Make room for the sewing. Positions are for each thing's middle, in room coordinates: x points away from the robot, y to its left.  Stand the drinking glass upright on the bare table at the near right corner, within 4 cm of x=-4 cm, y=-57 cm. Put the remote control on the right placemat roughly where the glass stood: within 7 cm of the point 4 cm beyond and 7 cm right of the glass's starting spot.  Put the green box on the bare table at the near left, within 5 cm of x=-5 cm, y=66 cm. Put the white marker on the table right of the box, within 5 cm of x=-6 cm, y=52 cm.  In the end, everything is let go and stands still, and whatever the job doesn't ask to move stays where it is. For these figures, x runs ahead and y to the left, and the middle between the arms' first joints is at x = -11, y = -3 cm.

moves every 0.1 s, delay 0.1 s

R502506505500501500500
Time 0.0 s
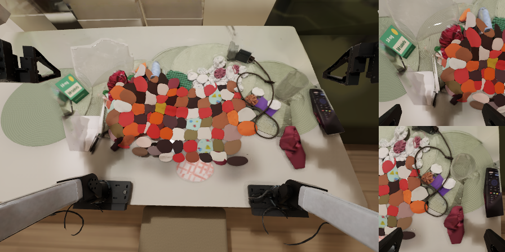C570 R583564300502588548600500496095 L410565306501588548600501496095

R505512509499503500500
R509523517498505500500
R512530524498507500500
R512528525499507500500
R513528527500508500500
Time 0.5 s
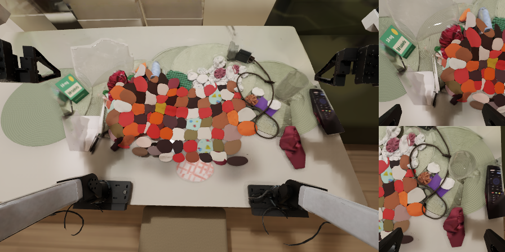C570 R586573305504590544600500492095 L410565306501588548600501496095

R514527529502509500500
R514528529501509500500
R514530530501509500500
R515531531501510499500
R515530530501510499500
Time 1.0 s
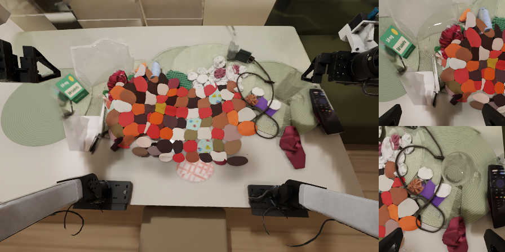C570 R590586315508591541598500483095 L410565306501588548600501496095

R514527528501509499500
R513523525501508499500
R511518520501507499500
R509515516501506500500
R507513512501505500500
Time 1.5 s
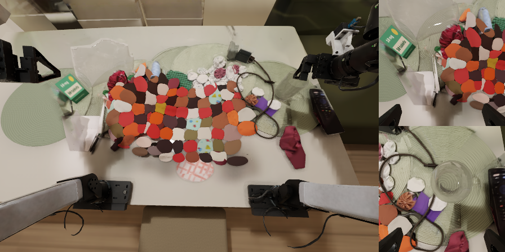C570 R594595323512591540597499474095 L410565306501588548600501496095

R505511508500504500500
R505510507500503500500
R504509506499503500500
R504510506499503500500
R505511506499503500500
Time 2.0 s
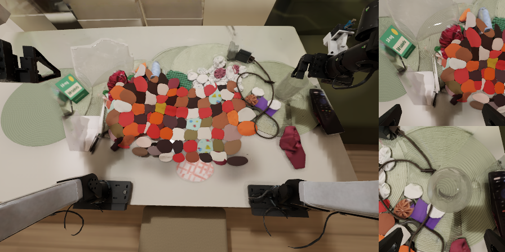C570 R595598326513591540596499472095 L410565306501588548600501496095

R505510506499503500500
R504508505
R503506502
R502504501
R502503500
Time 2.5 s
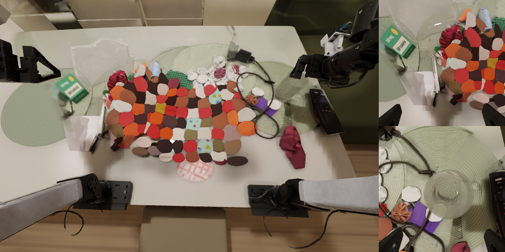C570 R595600328513591540596499470095 L410565306501588548600501496095

R502503500
R502503500
R502503500
R501503500
R501502500
hold
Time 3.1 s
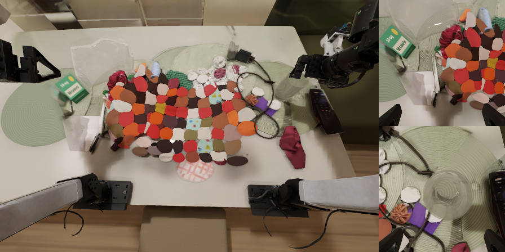C570 R596601328514591539595499469095 L410565306501588548600501496095

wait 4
R503508504
R505516508
R508529513
R509535518
R506525516
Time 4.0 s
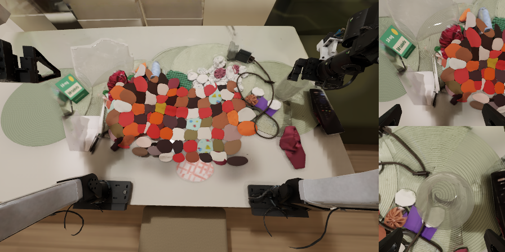C570 R598609330514592536595499468095 L410565306501588548600501496095

R505520517503498499500
R503518518504498499500
R503517516504498499500
R502517513
R501511510
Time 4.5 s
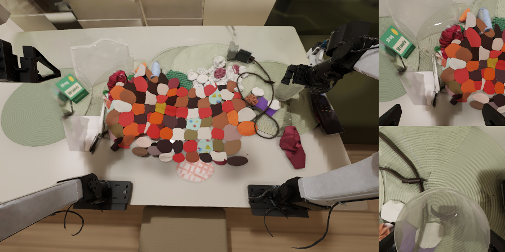C570 R600619334514592537595499467095 L410565306501588548600501496095

R501506510502498499500
R501505508
R500504506
R499502504
R499499503
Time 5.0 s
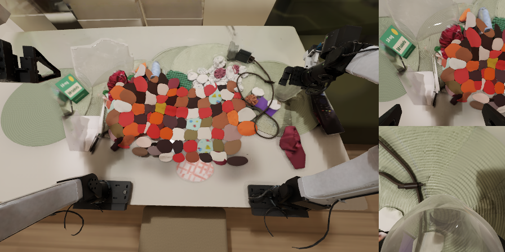C570 R600622337514591538595499467095 L410565306501588548600501496095

R499498503501498500492
R499499502501498500492
R499499502501498500484
R499499501501498500484
R499499501500499500484
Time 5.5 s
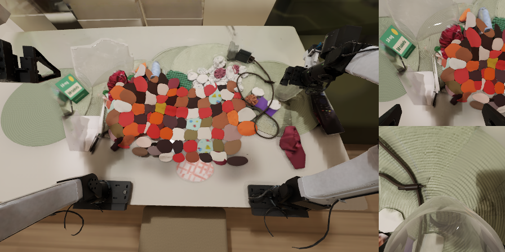C570 R600622337514591538595498468084 L410565306501588548600501496095

R499499501500499500492
R500499501500500500492
R500492501500500500492
R500485500
R500472500
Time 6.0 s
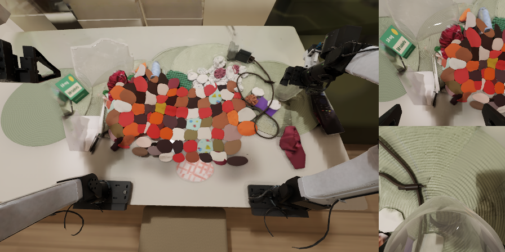C570 R600622337514591538595498469084 L410565306501588548600501496095

R500459502
R501454505
R501455505504500499490
R500467502504500499490
R499475499503500500490
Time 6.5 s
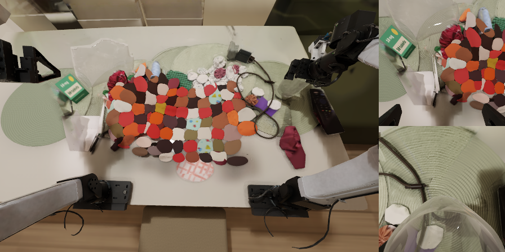C570 R600614337514593535595498469084 L410565306501588548600501496095

R500477501504500500490
R500476503505500499490
R501475506506501499490
R501474507507501499490
R501476507507501499490
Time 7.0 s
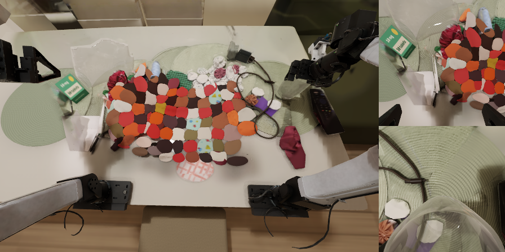C570 R600612336513593534595498469084 L410565306501588548600501496095

R501482504506501499490
R500490502503500500490
R500498502
R500502502
R500504501
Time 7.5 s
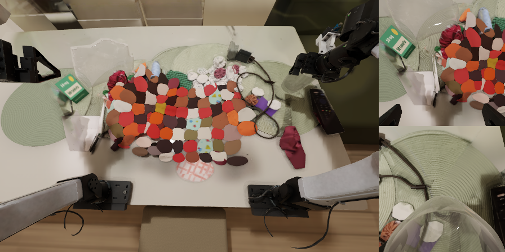C570 R600607337514591539595499470084 L410565306501588548600501496095

R500505500
R500505500
R500505500
R500504500
R500505500
R500505500
R500504500
R500503500
R500502500
hold
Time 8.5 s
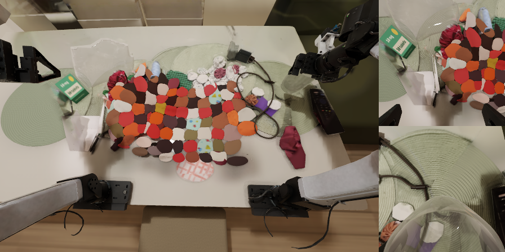C570 R600608337514591539595499469084 L410565306501588548600501496095

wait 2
R503497491500502500490
R506494483
R510492470500504500490
R512489458500504500490
R511485456501503499490
R510485456502504499490
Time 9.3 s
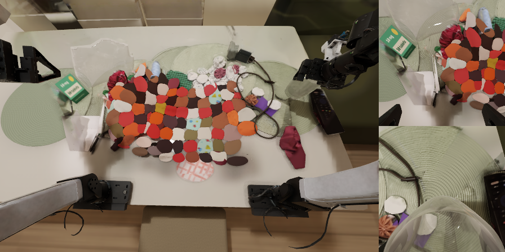C570 R605607328515592536593499463084 L410565306501588548600501496095

R509490456502506499490
R509496453500507499490
R510498453500507499490
R511498454500507499490
R511499453500506499490
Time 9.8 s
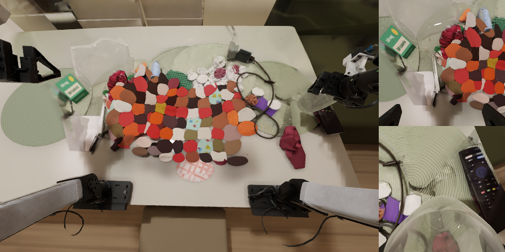C570 R610605311520591535588499452084 L410565306501588548600501496095

R506499467500503499490
R505500467500502499490
R505501465500502500490
R507502457500503500490
R505500466
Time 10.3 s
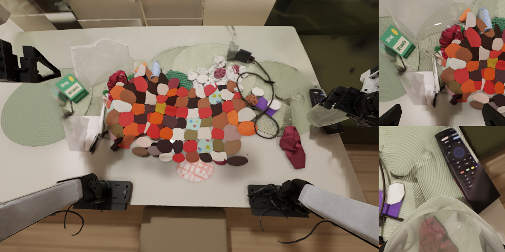C570 R616605296523591534583500444084 L410565306501588548600501496095

R503501468500502499490
R503503466499502500490
R505505458499503501490
R504503467
R502503468499500500490
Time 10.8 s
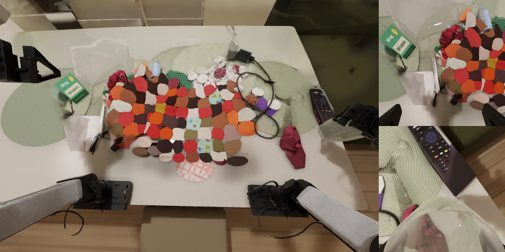C570 R621604282528591531576499435084 L410565306501588548600501496095

R501504467500500500490
R504505459500502501490
R501504469
R500504472499499501490
R500506470500499501490
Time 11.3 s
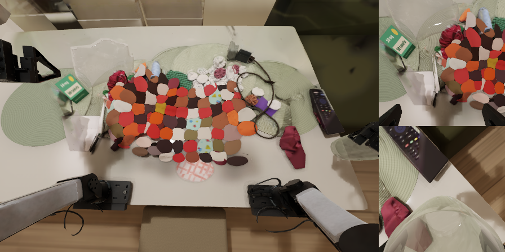C570 R625604269531591529571498430084 L410565306501588548600501496095

R502506461500501502490
R499505471
R498509476500499501490
R498513475501500501490
R499514474
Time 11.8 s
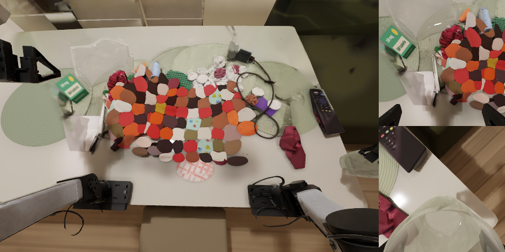C570 R629606255532591526565499424084 L410565306501588548600501496095

R500519480
R499521491502495499490
R499524497502494499490
R500522497502495499490
R501514500502496499490
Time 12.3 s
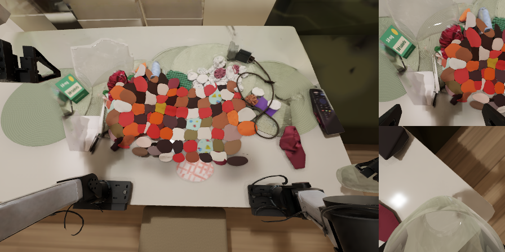C570 R630613247532592524563498422084 L410565306501588548600501496095

R500512503502496499490
R498512505502496499490
R497514505502496500490
R496515504502496501490
R496512504502497500490
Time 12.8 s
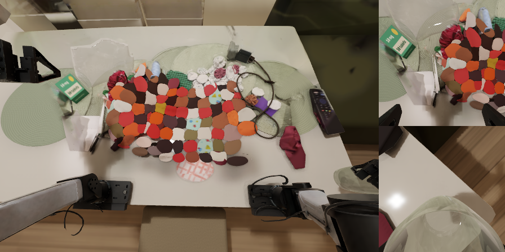C570 R631617247532592524564498423084 L410565306501588548600501496095

R496512504502497500490
R496512504502497500490
R496510505502497500490
R496508505502497500490
R495506504502497501490
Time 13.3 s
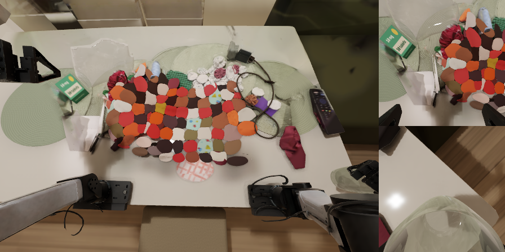C570 R631619247533591524564497423084 L410565306501588548600501496095

R495505504502497501490
R495505504502498501490
R495505504502498501490
R495505504502498501490
R496502503
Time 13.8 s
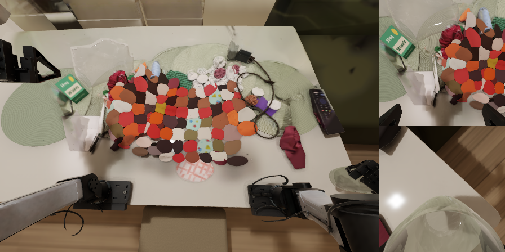C570 R630620247532591525565498424084 L410565306501588548600501496095

R498500502
hold
hold
hold
hold
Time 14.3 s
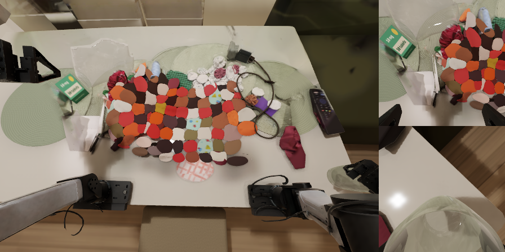C570 R630621248531591526565499424084 L410565306501588548600501496095

R500500500500500500514
R500500500500500500512
R500500500500500500509
R498502499
R497503498
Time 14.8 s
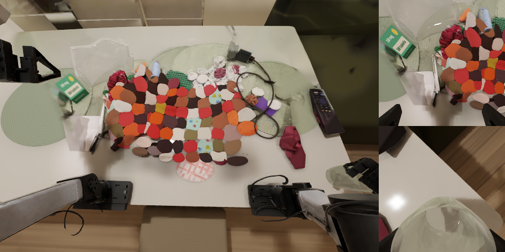C570 R630620248533590527566499425094 L410565306501588548600501496095

R497503498
R497494498
R497484498
R498465498
R500449499
R497452498
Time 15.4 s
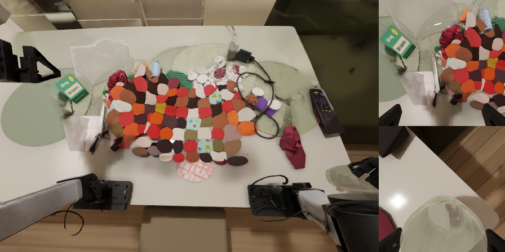C570 R632611248534590528566498425094 L410565306501588548600501496095

R493463498499501503500
R488484498499501506500
R489494498499501506500
R492500498499501504500
R495500498
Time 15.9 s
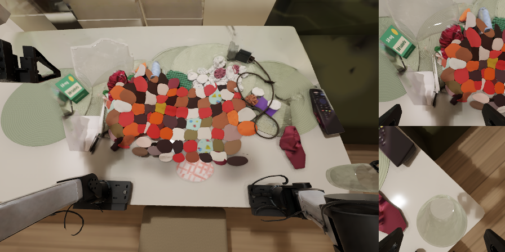C570 R630602248533590527566499425094 L410565306501588548600501496095

R498499498
R499498498
R499498499
R501498499
R501498499
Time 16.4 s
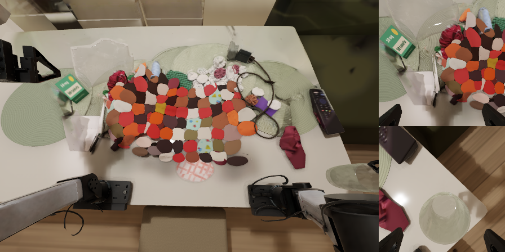C570 R630602248532591527566500425094 L410565306501588548600501496095

R501499499
hold
hold
hold
hold
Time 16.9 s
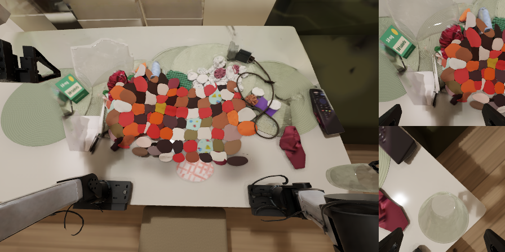C570 R630602248532591526565499424094 L410565306501588548600501496095

R501499507500497500500
R502499515500494500500
R503498529499489501500
R504500539498485501500
R504501533499488501500
R505503533499489501500
R506503535499488500500
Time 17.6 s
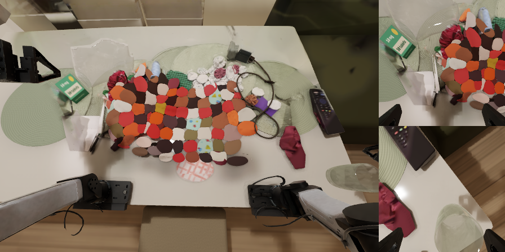C570 R630601260525592530577499436094 L410565306501588548600501496095

R507504537498487499500
R508506540499486499500
R508508540499486499500
R509508539499486499500
R508510540499485499500
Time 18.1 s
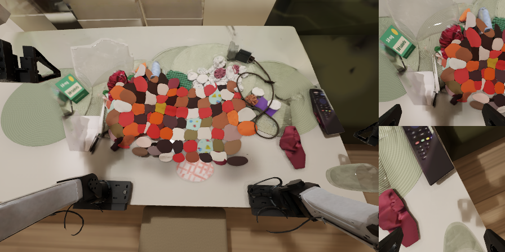C570 R632604275518593532588500453094 L410565306501588548600501496095

R508512541499485499500
R507512540499484499500
R506516541499484499500
R506517542499483499500
R506518541499483499500
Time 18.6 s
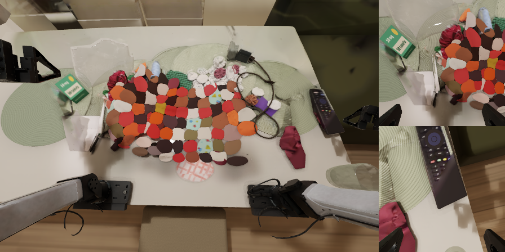C570 R634608290510594533595500470094 L410565306501588548600501496095

R505518538500484499500
R504517532500486499500
R502515527500488499500
R501512524501489499500
R501511520501491500500
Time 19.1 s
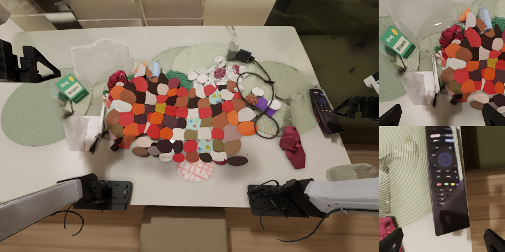C570 R636614302506594532599499485094 L410565306501588548600501496095

R500509515501492500500
R500509513501493501500
R498509512500493501500
R497510513500493501500
R497510514500493501500
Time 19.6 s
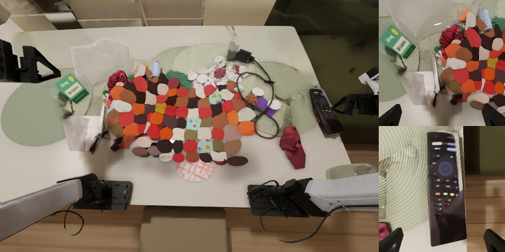C570 R637615306505594533599498490094 L410565306501588548600501496095

R497511513500494502500
R498510511501495502500
R497508508501496502500
R496507506501496502500
R496506506501496502500
